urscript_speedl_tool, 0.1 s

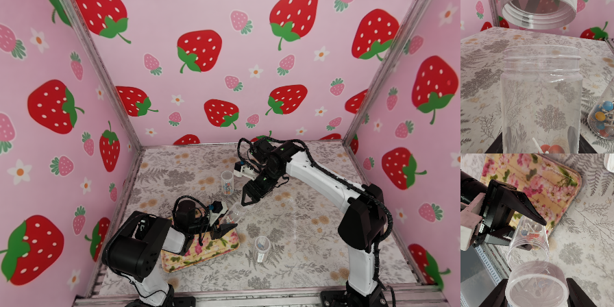R 50 675 395, -49 85 -17, 57 47 67, 56. L -12 768 368, 93 23 29, 31 -4 -95, 54. Camera 866, -2 74 68, 100 2 0

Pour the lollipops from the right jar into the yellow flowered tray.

speedl(in_tool([-0.113, 0.181, 0.103, -0.75, -0.36, 0.02]), a=5) # right
rq_move(215) # right
speedl(in_tool([-0.083, 0.083, -0.066, -0.12, -0.25, -0.79]), a=5) # left
rq_move(218) # left
